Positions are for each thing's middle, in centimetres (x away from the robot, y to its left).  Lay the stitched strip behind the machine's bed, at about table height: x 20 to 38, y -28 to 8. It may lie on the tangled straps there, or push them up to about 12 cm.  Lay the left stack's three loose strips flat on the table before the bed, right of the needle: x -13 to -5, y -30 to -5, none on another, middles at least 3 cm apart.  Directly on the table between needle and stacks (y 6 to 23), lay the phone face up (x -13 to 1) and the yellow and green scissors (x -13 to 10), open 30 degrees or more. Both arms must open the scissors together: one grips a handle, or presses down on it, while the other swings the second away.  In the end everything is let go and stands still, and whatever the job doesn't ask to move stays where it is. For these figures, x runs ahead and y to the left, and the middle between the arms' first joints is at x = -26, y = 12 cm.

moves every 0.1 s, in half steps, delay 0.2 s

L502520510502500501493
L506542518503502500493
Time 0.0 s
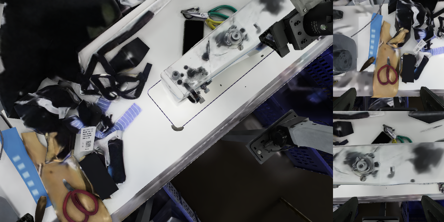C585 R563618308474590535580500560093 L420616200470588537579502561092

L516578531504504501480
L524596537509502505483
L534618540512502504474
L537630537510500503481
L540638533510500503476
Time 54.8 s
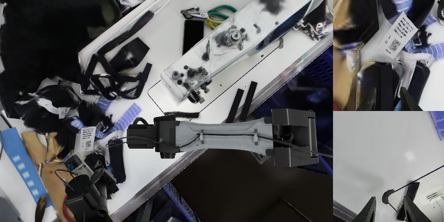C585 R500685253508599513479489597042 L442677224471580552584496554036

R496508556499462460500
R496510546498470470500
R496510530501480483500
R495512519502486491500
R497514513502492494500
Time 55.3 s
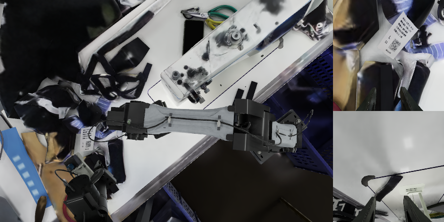C585 R501684262530594514458499591042 L442677224471580552584496554036

R498514512502496494500
R500514510502498494500
R498514512502498494500
R500512510502498494500
R502508507
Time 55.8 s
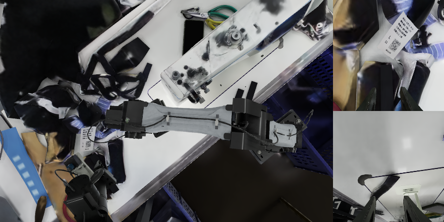C585 R500684263530594515455500589042 L442677224471580552584496554036

R500502503
hold
hold
hold
hold
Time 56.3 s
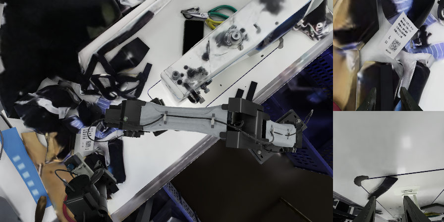C585 R500685264532593516455500589042 L442677224471580552584496554036

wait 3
R507514501
R512528502
R517544504
R521544506
R519538505
R517532504
R514518501
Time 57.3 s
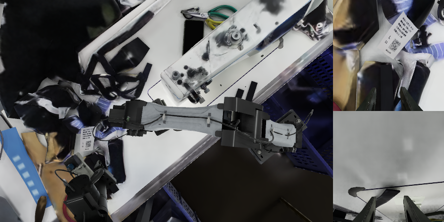C585 R502693264532593516455500589042 L442677224471580552584496554036

R512510502
R512510502
R512510502
R512510502
R512510502
R512510502
R512510502
R512510502
R510510500
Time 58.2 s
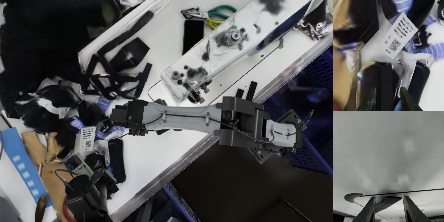C585 R502694264531594516455500589042 L442677224471580552584496554036

R512510502
R512510502
R512510502
R514508501500502497494
R516506503500502497494
R517506501500502497473
R517506501498502496476
R513506500498502499489
R514510498497502497492
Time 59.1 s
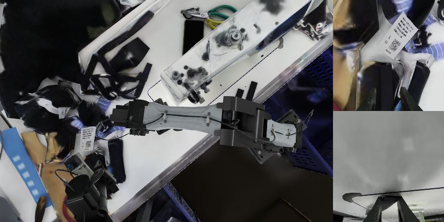C585 R503693265531593517454499589021 L442677224471580552584496554036

R514510498497502497492
R515512494
R512510494
R512510494
R512510494
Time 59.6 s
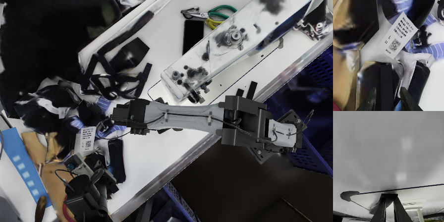C585 R503693266531593518454498589013 L442677224471580552584496554036

R511504493
R511496493
R505482491
R500468487
R482448481
R460434476498500506500
R462452480498502509500
R474478481499502507500
R489494481
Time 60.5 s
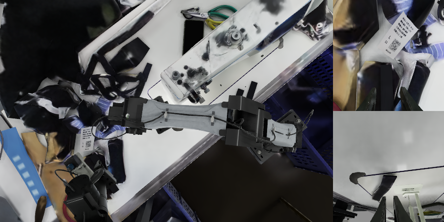C585 R502684265533593517455499589013 L442677224471580552584496554036

R493496484
R490494484
R491494485
R490496487
R495498491
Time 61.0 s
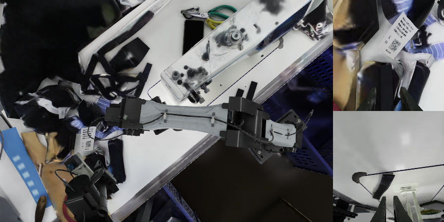C585 R501684264533593517455499589013 L442677224471580552584496554036

R498498496
hold
hold
hold
R503506505501508498516
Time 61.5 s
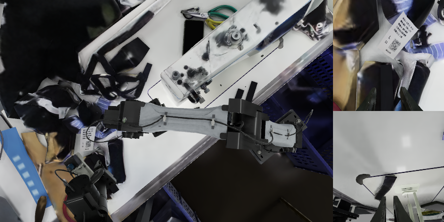C585 R500684263532593517455499590013 L442677224471580552584496554036

R507512511501516496516
R511520512503524493515
R511526512503528493508
R513530513504522495500
R510532516501514498500
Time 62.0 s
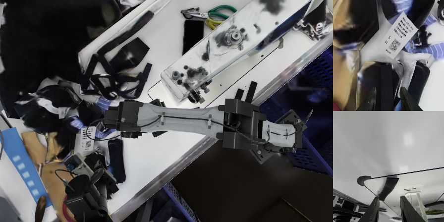C585 R502686263537592515462500593036 L442677224471580552584496554036

R513534516501508498500
R520538514500506497500
R520538511
R517534511
R515522510
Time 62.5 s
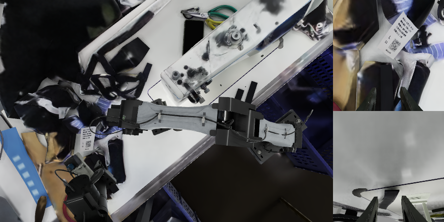C585 R502692264537592514467499594036 L442677224471580552584496554036

R514516508
R514512508
R515512510
R514512508
R515512510
R514512508
R515512510
R517510508
R517510508
R517510508
R517512508
R517510508
R517500511
R519488515
R514490514
R513492513
R509492508
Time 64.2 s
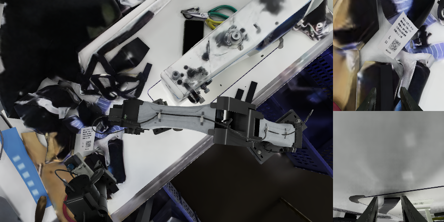C585 R503694265538592513468499595036 L442677224471580552584496554036

R509492505
R509498505
R509504505
R506506505
R506510505
R507510503
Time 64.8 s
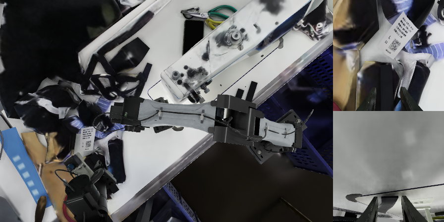C585 R504694265538591513469499595036 L442677224471580552584496554036

R509510505
R509510505
R509510505
R509510505
R509510505
R509508505
R509510505
R509510505
R509510505
R509510505
R509510505
R509510505
R509510505500500497474
R509510505500500497474
R507508501500500497488
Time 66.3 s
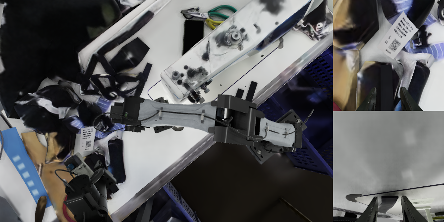C585 R504694265538591514469499595022 L442677224471580552584496554036

R507508501500500497490
R507508501500500497490
R507508501500500497490
R507510501
R507508501
R507508501
R507508501
R507508501
R507508501
R507508501
R507508501
R507508501
R507508501
R507508501
R507508501
R507508501
R504498498498500499490
R500488497500502500490
R489468491499508507490
R479448485502512514490
R459422475503524528490
R438396468506532543490
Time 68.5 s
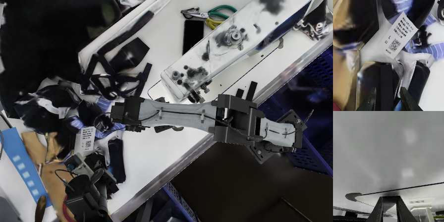C585 R505693265540591512471500596020 L442677224471580552584496554036

R429378463507540552490
R427368459506542556490
R441388465504538547490
R453410472500532538490
R467436481501522527490
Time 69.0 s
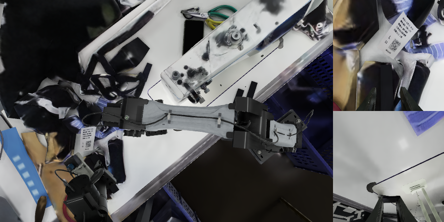C585 R495679260520597509494492599020 L442677224471580552584496554036

R477450487502512520490
R480452489502506517490
R479452491502502517490
R481452492502500517490
R479452494502500517490
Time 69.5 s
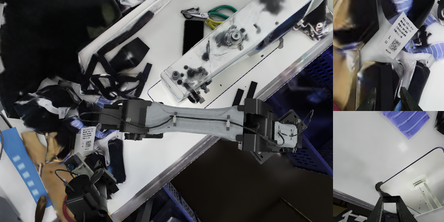C585 R494676258517598508504492600020 L442677224471580552584496554036

R484458495502500514490
R490472497500500510490
R497490497
hold
R501504498
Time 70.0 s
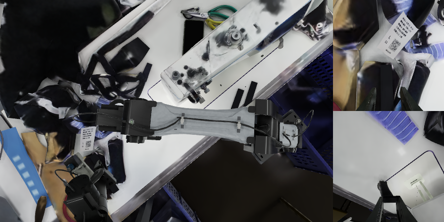C585 R491670258509599508505492600020 L442677224471580552584496554036

R501504498
R500504500
R502504501
R500504500
R502504501
R502504501
R502504501
R502504501
R491492508503506505490
R482480516504514511490
R463458530507526523490
R450440542508538535490
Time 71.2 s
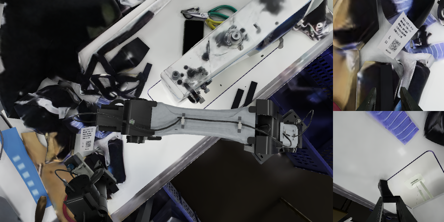C585 R490670258508599508506492599020 L442677224471580552584496554036

R441424558506550543490
R440408575505562551490
R442400584500570554490
R451400586496572553490
R462414588488574550490
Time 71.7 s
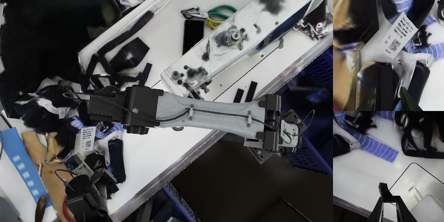C585 R478658266484598511536495593020 L442677224471580552584496554036

R472426588481576546490
R487440590473578540490
R494448590467578538490
R504462588462578534490
R512472587459578529490
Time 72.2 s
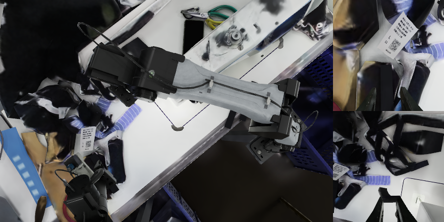C585 R472647285464592515573518565020 L442677224471580552584496554036

R524490581457576522490
R528504579453576516490
R534526576454578509490
R539548573452578502490
R543574571453578495490
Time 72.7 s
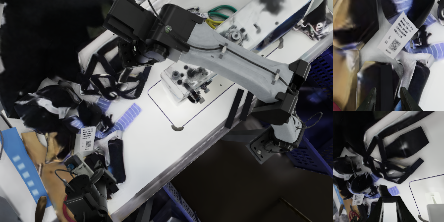C585 R478646304458590511591541510020 L442677224471580552584496554036

R549600570452578487490
R554622564452576480490
R555628560452574477490
R552618550459564477490
R549608547467556481490
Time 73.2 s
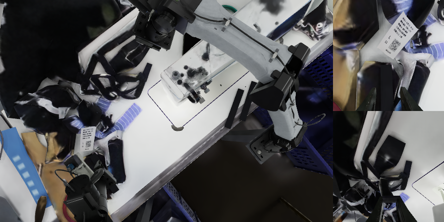C585 R487659317467594504585532457020 L442677224471580552584496554036

R543594542477540487490
R547590538482528491490
R545590534485518493490
R546586529485514493490
R541576525487510494490
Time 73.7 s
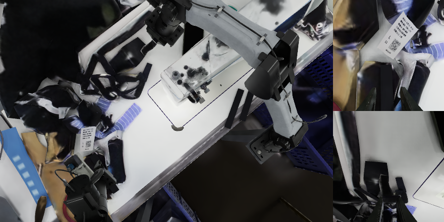C585 R494672324471596501575523437020 L442677224471580552584496554036

R538572523488508496490
R536572519488506496490
R536574516489506494490
R531572515489504494490
R531572512488504493490
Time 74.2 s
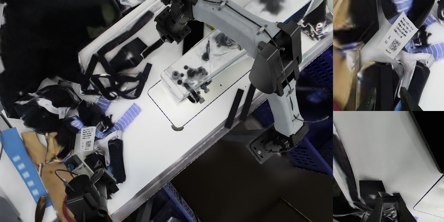C585 R500680330470595498570521432020 L442677224471580552584496554036

R530572511488504493490
R531572509489504494490
R528570507491502492490
R527566504491502492490
R523558503491500492517
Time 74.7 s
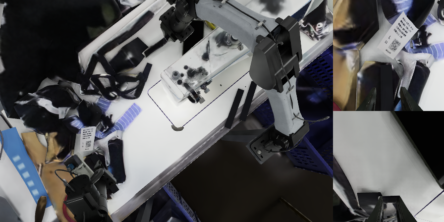C585 R502685332469595497568519429020 L442677224471580552584496554036

R521552499492500494517
R518546499492500494512
R517542498492500494500
R517540498493500492500
R518540499493500492500
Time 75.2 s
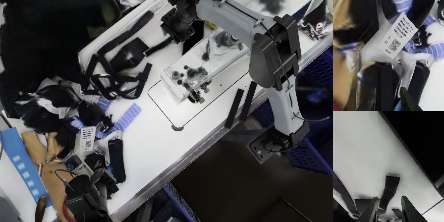C585 R503688332469595495568518429036 L442677224471580552584496554036

R516534500495500493500
R511520499
R507508498
R504504498
R503504500
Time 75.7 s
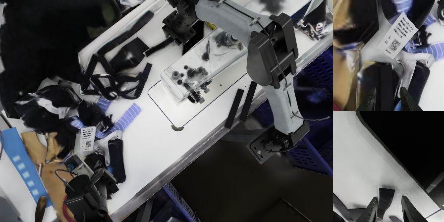C585 R505692332472596493568515428036 L442677224471580552584496554036

hold
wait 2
R500482500
R500464500
R509442508507488498500
R512418520517474498500
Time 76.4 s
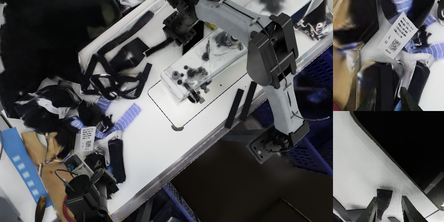C585 R507692331474596490568511428036 L442677224471580552584496554036

R529430531525456494522
R541444538530442491522
R553458543530434485535
R556460545529430483526
R556466548528432481521
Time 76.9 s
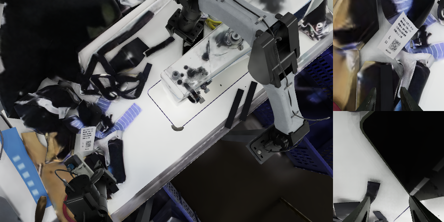C585 R515687332485598489585507448071 L442677224471580552584496554036

R558478546524434480510
R547482540518446484500
R537484537516456487500
R520486526512472492500
R508486519509484495500
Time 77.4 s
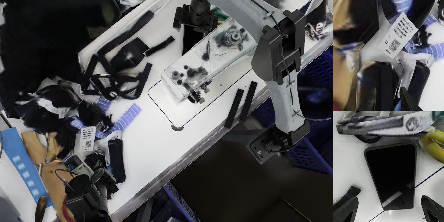C585 R525685337499600494598500482092 L442677224471580552584496554036

R500486516508492499500
R497486516507496501500
R497486513507498501500
R497486513507498501500
R496486512
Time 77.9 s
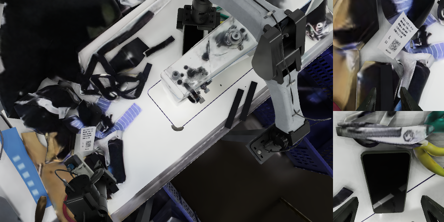C585 R527685338501600496599498489092 L442677224471580552584496554036

R497488507
R496494505
R500498500
hold
R497496485
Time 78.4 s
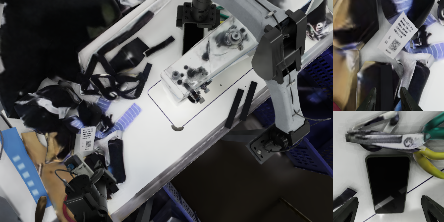C585 R527683340501600498599499490092 L442677224471580552584496554036

R497494469
R499514469
R498520480
R494520488
R496520489
R496512489
R496508489
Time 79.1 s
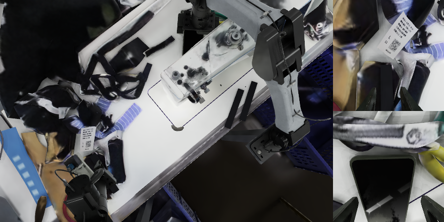C585 R528693338502600497599497490092 L442677224471580552584496554036

R494502488
R497500485
R498500486
R497500485
R497500485
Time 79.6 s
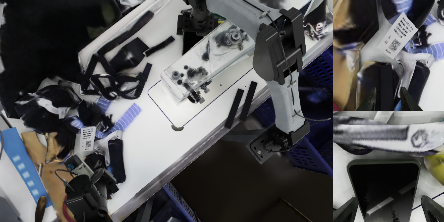C585 R528694338501600498599499490092 L442677224471580552584496554036

R498500486
R498500486
R497500487
R498500490
R499500494
R501500496
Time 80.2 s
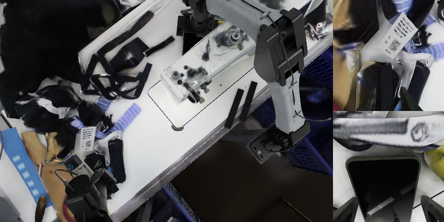C585 R527694337501600499599499488092 L442677224471580552584496554036

hold
hold
hold
R500500500500500500463
R500500500500500500463
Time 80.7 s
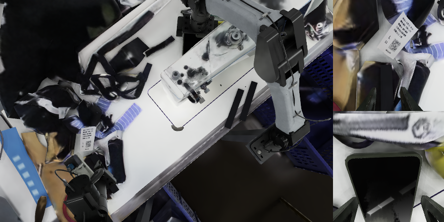C585 R527694337501600498599498489092 L442677224471580552584496554036

R502500504500500500483
R502500504500500500482
R502500504500500500482
R502494504
R502488504
R500474503
R499460504
R497442510
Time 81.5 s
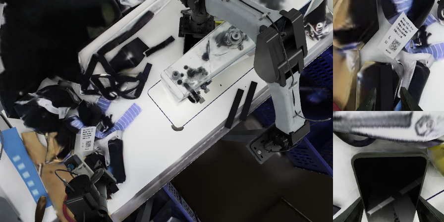C585 R527694335502600497599498489074 L442677224471580552584496554036

R488426521508500506490
R484436526511500509490
R486452524511500509490
R489464520509500508490
R489464520509500508490
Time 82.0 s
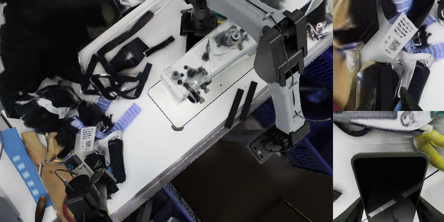C585 R528688334504600494599495489074 L442677224471580552584496554036

R489464520509500508490
R489464520509500508490
R489470517508500506490
R494476511506500505490
R495482506
R497488503
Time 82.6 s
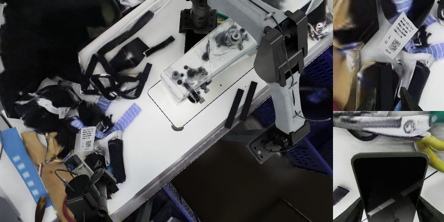C585 R527686336502600497599497489074 L442677224471580552584496554036

R499492502
R499496502
hold
hold
hold
